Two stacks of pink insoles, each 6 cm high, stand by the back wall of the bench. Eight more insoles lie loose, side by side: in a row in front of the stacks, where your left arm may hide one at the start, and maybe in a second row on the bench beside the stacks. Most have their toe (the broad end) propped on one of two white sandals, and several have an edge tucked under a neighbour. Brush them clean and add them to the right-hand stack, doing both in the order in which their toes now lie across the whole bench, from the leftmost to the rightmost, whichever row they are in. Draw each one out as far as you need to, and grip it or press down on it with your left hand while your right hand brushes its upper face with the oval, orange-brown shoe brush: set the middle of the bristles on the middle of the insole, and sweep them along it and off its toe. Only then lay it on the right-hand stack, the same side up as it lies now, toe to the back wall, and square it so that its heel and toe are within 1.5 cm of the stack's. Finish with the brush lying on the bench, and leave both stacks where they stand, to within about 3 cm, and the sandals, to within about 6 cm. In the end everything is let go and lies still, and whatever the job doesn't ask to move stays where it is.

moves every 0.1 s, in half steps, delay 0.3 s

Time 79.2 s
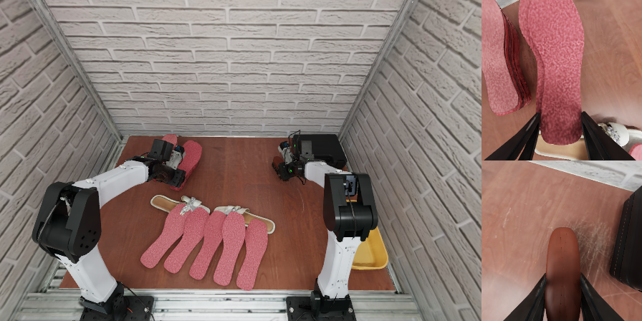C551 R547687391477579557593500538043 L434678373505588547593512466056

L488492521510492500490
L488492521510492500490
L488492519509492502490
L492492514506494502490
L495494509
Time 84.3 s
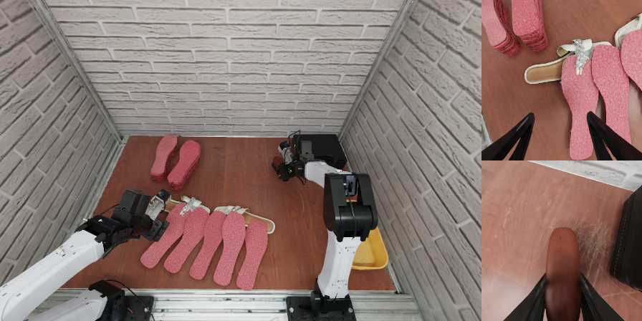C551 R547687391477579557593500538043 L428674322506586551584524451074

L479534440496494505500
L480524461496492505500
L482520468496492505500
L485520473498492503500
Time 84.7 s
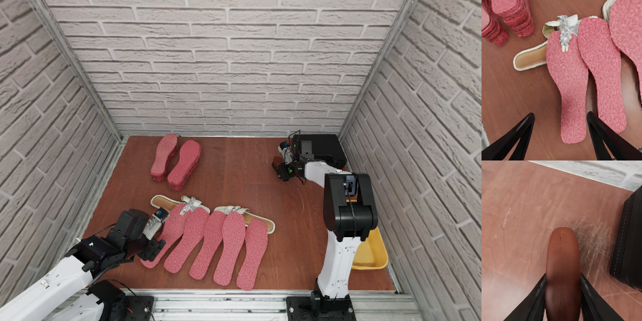C551 R547687391477579557593500538043 L427679311506586550581525447074

L487522472498494503500
L484522472499494504500
L485516478500494503500
L486514479500494503500
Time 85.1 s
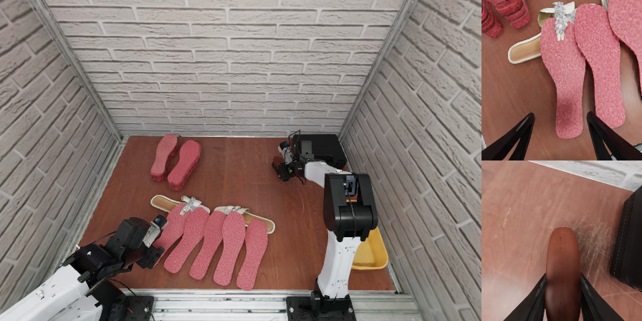C551 R547687391477579557593500538043 L426682307505587549581525448074

L485514480499494504500
L486516479499494504500
L485514483499494504500
L484510488499494504500
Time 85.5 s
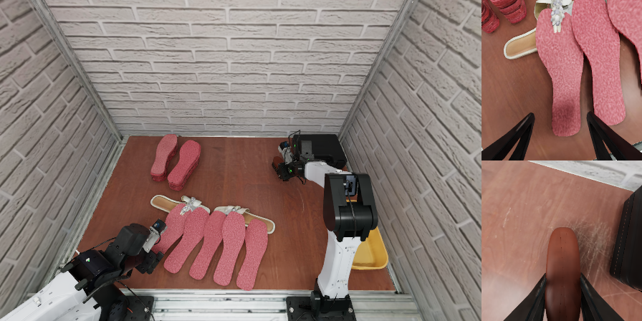C551 R547687391477579557593500538043 L426683305505586551582525448074

L485506493499494504500
L487504494500494503500
L488504493500494503500
L488504493
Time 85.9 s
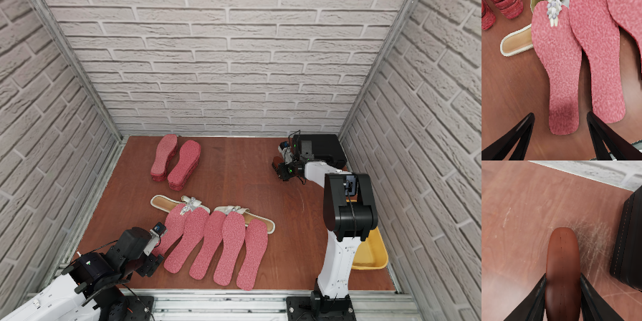C551 R547687391477579557593500538043 L426684303505586550581526448074

L489504494
L492504497
L496502499
hold
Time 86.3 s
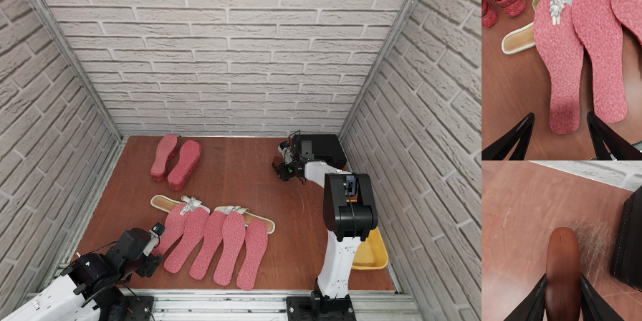C551 R547687391477579557593500538043 L425684303504586550582526449074

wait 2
L496524486498500496500
L491548473497500495500
L492554478497500495500
L498540493498502493500
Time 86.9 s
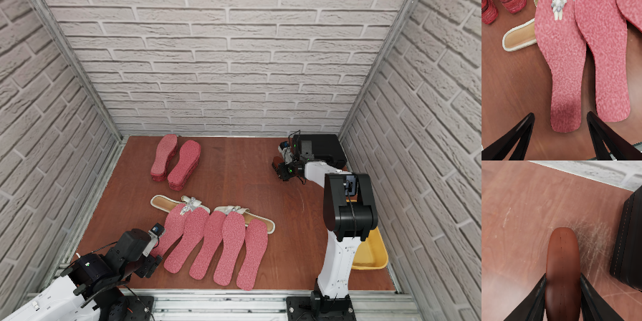C551 R547687391477579557593500538043 L424685302502587550583527450074

L506524505498502493500
L511516511502504491500
L515512507502506494500
L512512501498506496500
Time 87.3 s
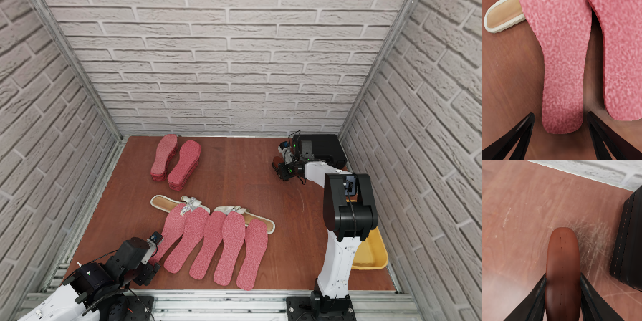C551 R547687391477579557593500538043 L421693299501587549584525452074

L507512495496506499500
L505512494494506501500
L503512492494506501500
L503512492494506501500
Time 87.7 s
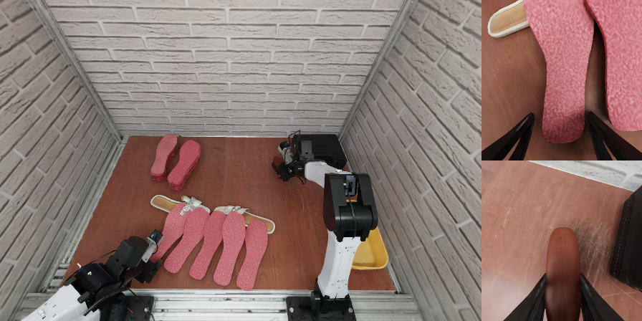C551 R547687391477579557593500538043 L422693301504586551584525452074

L502512491494506501471
L502512491494504501471
L501508493494504501485
L501506493494502501489
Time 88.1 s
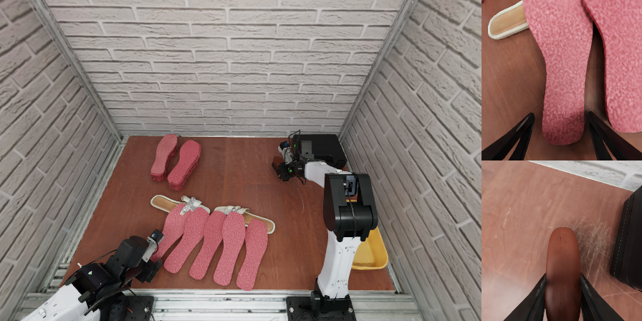C551 R547687391477579557593500538043 L423694301505586551584524451061

L501506493494502501490
L499506492496502502490
L495504493497494500490
L494500495498488499490
L490498497499480494490
L487494497501474496490
L486492499502470494490
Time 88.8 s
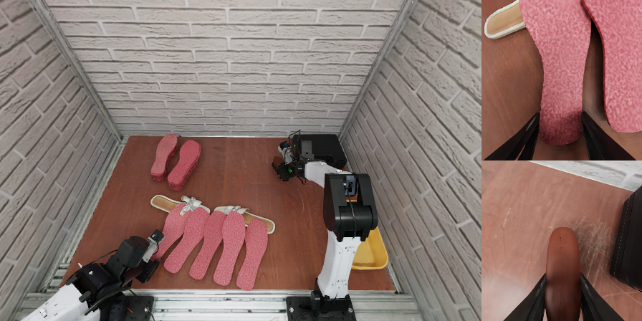C551 R547687391477579557593500538043 L423694301505586551584524451057

L480488502504466495490
L475484506507462495490
L474482507508462496490
L476466514503466492490
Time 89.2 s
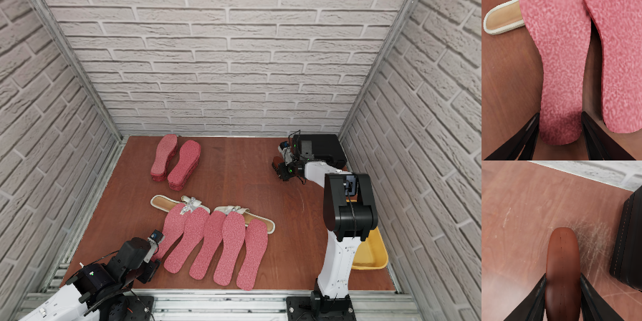C551 R547687391477579557593500538043 L424694300505586551588521457057

L480450522497472488490
L486426534485480478490
L502412540476494469490
L516430531483508474490
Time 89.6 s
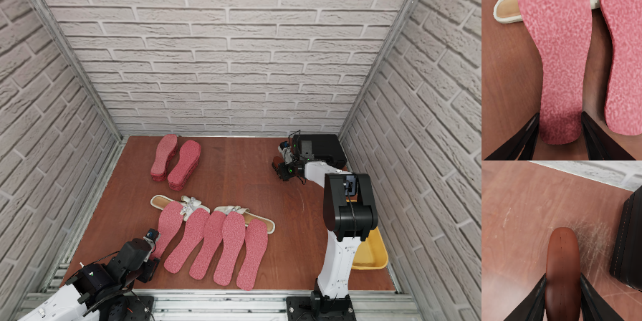C551 R547687391477579557593500538043 L420692300499587550594518471057

L528456517495518481490
L530480501500520487490
L519482502503512492490
L514480508507506495490
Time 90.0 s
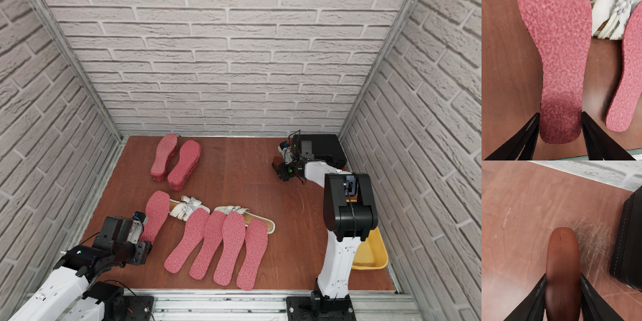C551 R547687391477579557593500538043 L417684305502592540598506480057

L511478511508504496490
L509480512508502496490
L506482512505500497490
L503488510
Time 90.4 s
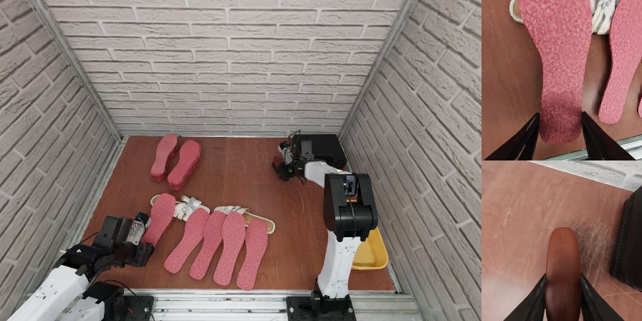C551 R547687391477579557593500538043 L419684304508592538596503474057

L501494506
hold
hold
hold
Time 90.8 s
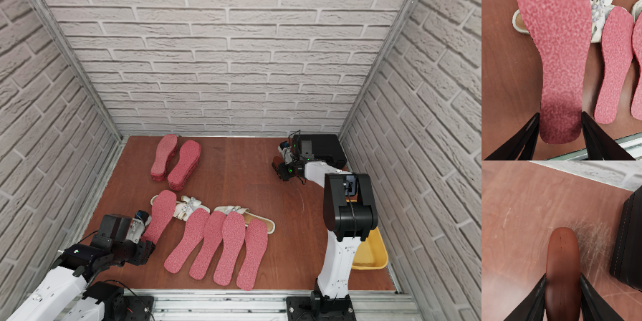C551 R547687391477579557593500538043 L420681305509591541596502473057

L516482515500514497490
L535464530498528493490
L552452544496540489490
L558452549497544488490
L562462551497542488490
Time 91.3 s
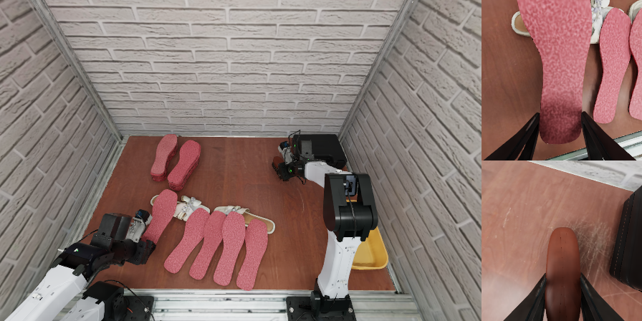C551 R547687391477579557593500538043 L422679307512591539595501468057

L564470555500540490490
L566480562503536490490
L568488566506534492490
L565496569505530494490
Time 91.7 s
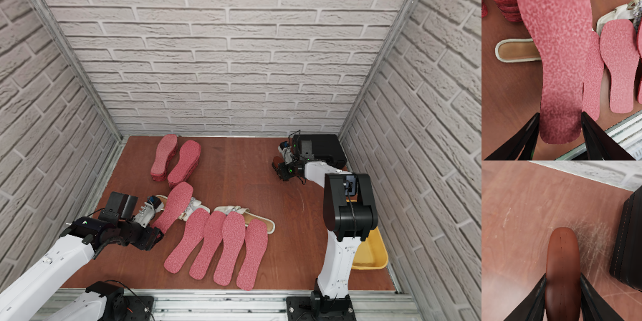C551 R547687391477579557593500538043 L430673316523592531587495451057

L566496572505528494490
L563496575505526494490
L564496574507526495490
L564498571505528494490
